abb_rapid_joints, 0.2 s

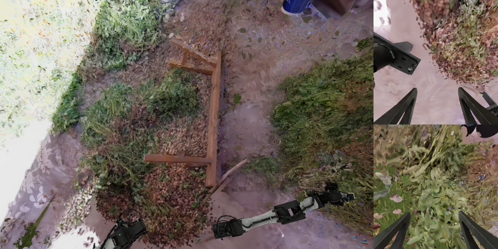R joints -84 153 122 15 0 20, 76 -1083 224, 10 -95 -29, -94 0 -33, 90. L joints -67 69 55 -77 0 -102, 68 201 258, -1 1 -100, 57 -82 -1, 75. Camera 70 -101 1520, 44 -8 -89, -18 -98 0
T_ROB_R: MoveAbsJ [-84.3,153.2,121.7,14.7,-0.2,20.1], vmax, fine, tool0;
T_ROB_R: g_MoveTo 89.5;
T_ROB_L: MoveAbsJ [-66.9,68.9,55.4,-77.3,-0.1,-101.8], vmax, fine, tool0;
T_ROB_L: g_MoveTo 75.1;

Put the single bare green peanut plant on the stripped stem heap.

T_ROB_R: MoveAbsJ [-84.4,148.7,115.5,16.2,-0.4,20.1], vmax, fine, tool0;
T_ROB_R: g_MoveTo 90.4;
T_ROB_L: g_MoveTo 74.7;
